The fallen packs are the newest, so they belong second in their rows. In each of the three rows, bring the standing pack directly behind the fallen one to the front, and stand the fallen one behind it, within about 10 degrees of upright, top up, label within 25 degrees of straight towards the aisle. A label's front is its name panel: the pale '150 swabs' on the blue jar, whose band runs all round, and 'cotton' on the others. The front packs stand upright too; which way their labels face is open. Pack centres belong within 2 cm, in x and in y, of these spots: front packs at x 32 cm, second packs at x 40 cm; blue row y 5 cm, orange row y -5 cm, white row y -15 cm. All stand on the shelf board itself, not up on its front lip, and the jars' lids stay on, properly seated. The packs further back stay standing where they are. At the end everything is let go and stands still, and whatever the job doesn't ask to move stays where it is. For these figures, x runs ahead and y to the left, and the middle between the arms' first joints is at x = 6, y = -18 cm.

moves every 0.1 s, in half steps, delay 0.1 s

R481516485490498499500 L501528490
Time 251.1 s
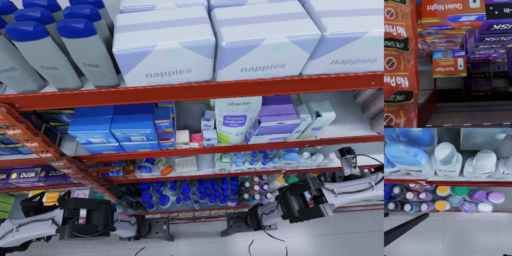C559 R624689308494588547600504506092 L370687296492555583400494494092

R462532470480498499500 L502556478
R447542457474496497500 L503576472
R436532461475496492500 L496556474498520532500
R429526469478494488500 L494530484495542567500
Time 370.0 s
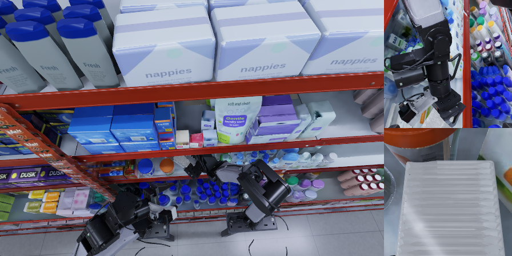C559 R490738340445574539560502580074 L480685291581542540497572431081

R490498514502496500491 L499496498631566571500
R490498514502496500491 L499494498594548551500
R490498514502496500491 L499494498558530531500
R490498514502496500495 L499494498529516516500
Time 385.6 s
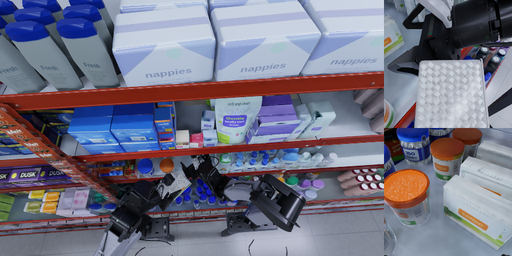C559 R492721340447542574582501558090 L480711304568553550561496421047

R516508527500516502500 L501502494503506503500
R518512525500516500500 L501502494503506503500
R518514525500516500500 L501502494503506503500
R519510523500514500500 L499502496503506503500
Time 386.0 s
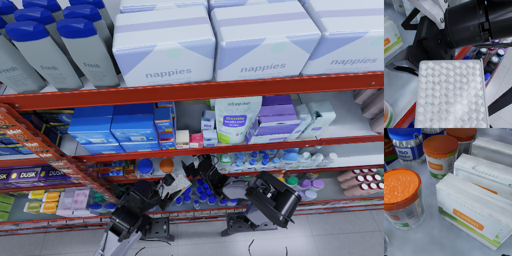C559 R492723342449542575583501556090 L480711304569553550561496421047

R518504519500514500500 L499502496503506503500
R514500516502512500500 L501502494503506503500
R513500514502510500500 L501502494503506503500
R513502514500510498500 L501502494503506503500
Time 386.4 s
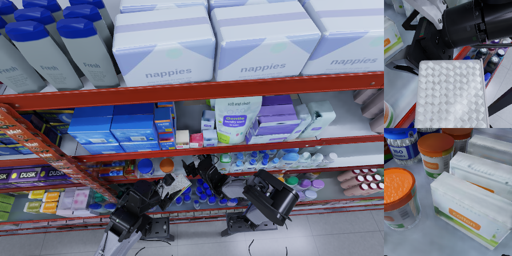C559 R492723343450542576584502555090 L480711304569552550561496421047

R514504512500510498500 L499502496
R515504512500510498500 L500502494503504503500
R516506510500510498500 L501502494503506503500
R516506510500510498500 L501502494503504503500
R516506510500510498500 L499502496
R516506510499510498500 L499504496
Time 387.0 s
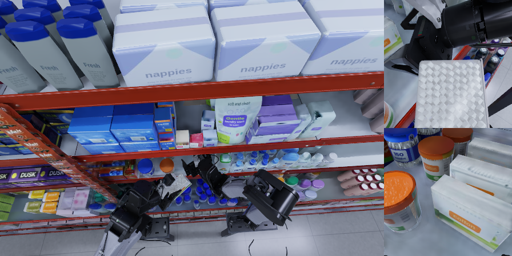C559 R492723343449541576584502555090 L480711304569552550560496420047

R516508510499510498500 L497504497
R514508510499510498500 L497502497
R513508507499508496500 L499504498
R513508507499508496500 L499504496
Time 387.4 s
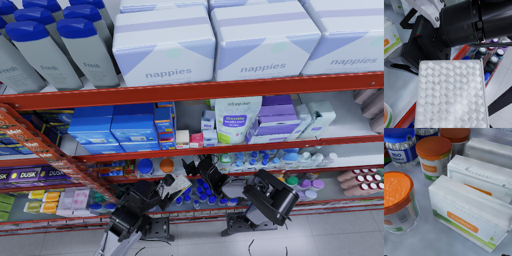C559 R493723344450541576584502554090 L480711304569552550560496420047

R511506507499508498500 L497504497
R511506507499508498500 L497504497
R511506507499506498500 L496504499
R511506507499506498500 L497504497
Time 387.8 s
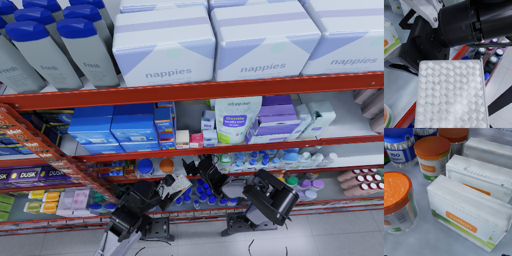C559 R493723344451541577585502553090 L480711304570552549560497420047

R509506506499506498500 L496504499
R509506506499506498500 L496504499
R509506506499506498500 L496504499
R509506506499506498500 L497504497
R509506506499506498500 L496504499
R509508504499506496500 L496504499
R508508502 L496504499
R506508501 L497504497
R504506499 L496504499
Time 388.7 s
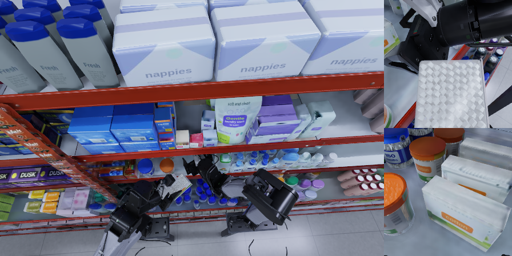C559 R494723345453541578586502551090 L480711304570552549560497420047

R502506499 L496504499
R502506499 L496504499
R497506514501496502500 L496504499
R489506528505492505500 L496504499
R488512538507492506500 L496504499
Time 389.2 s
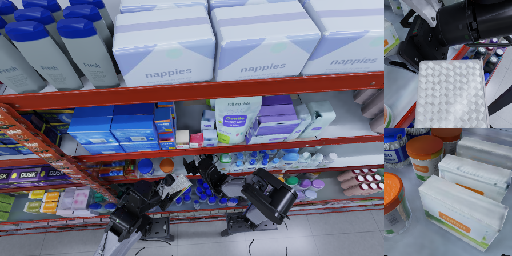C559 R495725347455542579587501549090 L480711304570552550560497420047

R482510539507488506500 L496504499
R480506536509486504500 L496504499
R481506534507486504500 L497504497
R480506528506486501500 L497504497
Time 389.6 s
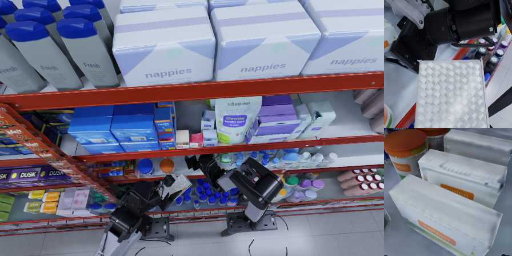C559 R495729354455542579588503548090 L480711304570552550559497420047

R479506524506488501500 L499504498
R478504521504488499500 L496506499
R478504521504488499500 L496506499
R480502522502488499500 L499506498
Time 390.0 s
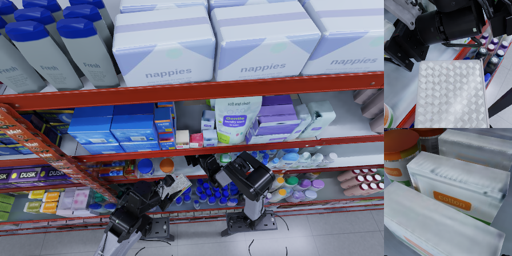C559 R494731360455541579587503549090 L480711304569551550560498420047

R482504522502490499500 L499506496
R482504520502490499500 L499506498
R482506520501490496500 L499506498
R485506511501490496500 L499506498
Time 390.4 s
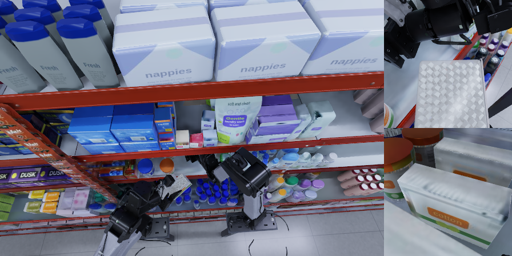C559 R492731364454540579587503549090 L480711304569552550560498420047

R489506503501490496500 L499506498
R492512492499490496500 L499504498
R492512490499490496500 L499504498
R492510490499490496500 L499504498
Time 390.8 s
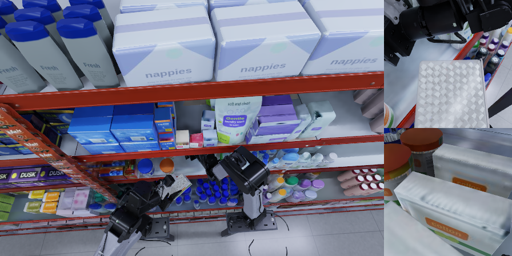C559 R492730366454539580587503549090 L480711304569552550560498420047

R493510488499492496500 L499504498
R491510487499492496495 L499504498
R489510487499490496495 L499504498
R492510483497490495493 L499504498
R493510480497490495493 L499504498
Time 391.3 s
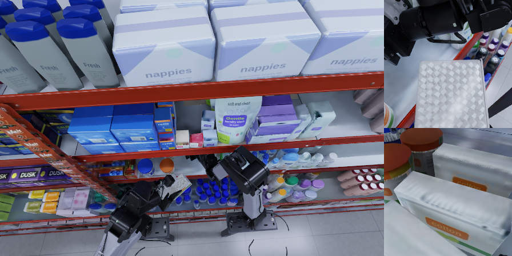C559 R492730366454539580587503549084 L480711304569552550560498420047

R500510475497488495493 L499504498
R506510469496486493493 L499504498
R509512459494484492493 L499504498
R512508452494484492493 L499504498
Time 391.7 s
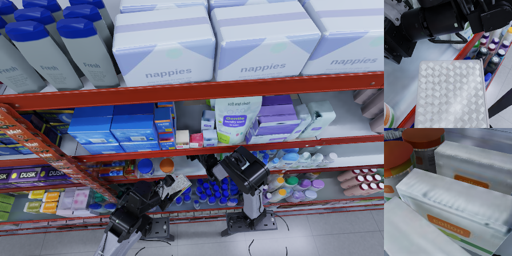C559 R492732365453540578586503550073 L480711304569552550560499420047

R508504446494480492493 L499504498
R503504441492476492493 L499504498
R498508435490472489493 L499504498
R495512431490470489493 L499504498
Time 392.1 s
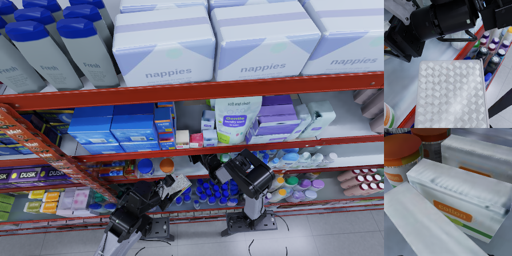C559 R493730360449542575584503554063 L480711304569552550560499420047

R491512432490470489493 L499504498
R486512434490468489493 L499504498
R485510447492474490493 L499504498
R489510456496478493493 L499504498
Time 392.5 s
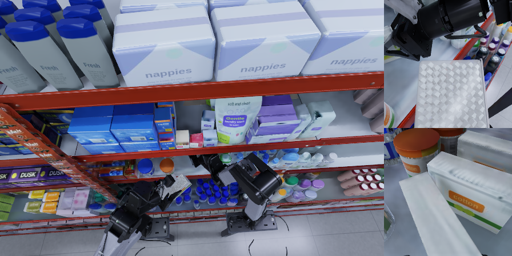C559 R493729355444544571579503561052 L480711304569552550559499420047

R493514463496482493504 L501502496
R492514465495484495505 L501502496
R494514466495486495500
R494514467495486495500
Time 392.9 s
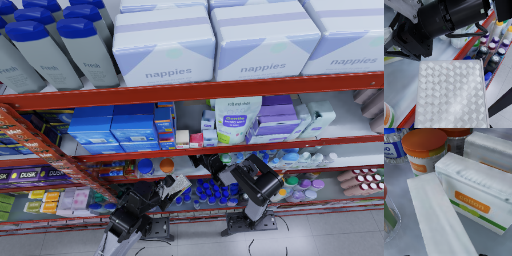C559 R493729355443544570578503562055 L480711304569552550559499420047

R488514474495486495500
R482516481494488492500
R476514490496488493500
R468512496495488495500
R473514491495488495500
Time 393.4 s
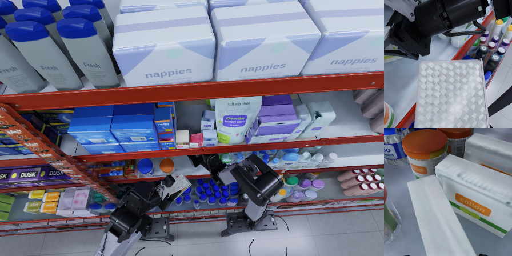C559 R491728357443543570578503562055 L480711303569553550559499419047

R480520482494488492500
R486522476494488492495
R486522476494488492495
R485520478494488492493
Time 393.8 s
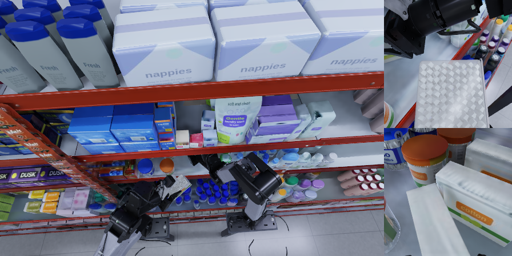C559 R490728357443543570578503562050 L480711303569553550559499419047

R485520478496488493493
R485520478496488493493
R485520478495488495493
R485518478495488495493
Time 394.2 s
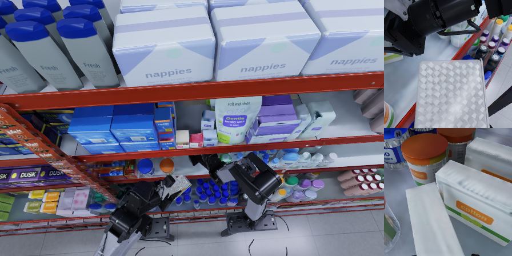C559 R490728357443544569578503562040 L480711303569553550559499419047

R485516478495488495493
R485516478495488495493
R485516478495488495493
R485516478495488495493
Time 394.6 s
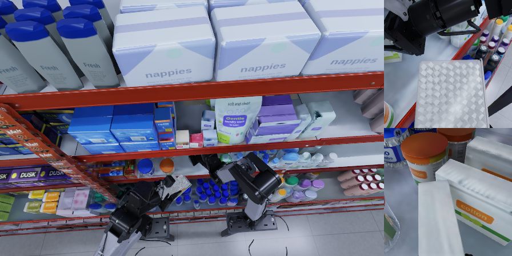C559 R490728357443544569578503562030 L480711303569553550559499420047

R485516478495488495493
R487516478495488495493
R490514481495490495493
R496514484495492495493
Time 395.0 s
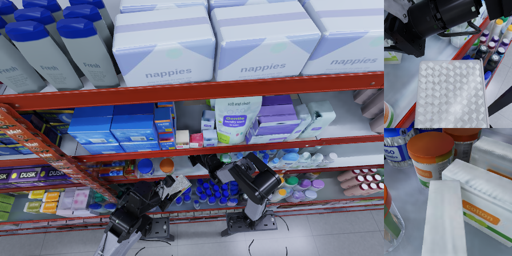C559 R489728356441544568576502564023 L480711303569553550559499420047

R497514487495494497493
R497514487495494497495
R497514487495496497495
R502500484497496497506
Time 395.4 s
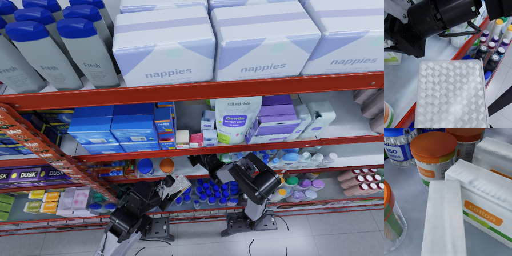C559 R489728356441544568576502565022 L480711303569553550559499420047

R505486479498496500500
R506456477508496508500
R504428476520496518500
R506408477532498529500
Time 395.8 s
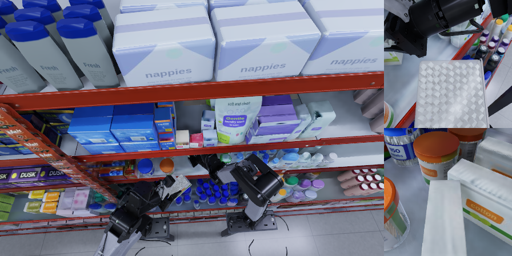C559 R490727354440544567575502566022 L480711303569553550559499420047

R503392482541498535500
R502382484545500541500
R502372486549500543500
R504386485543500540500
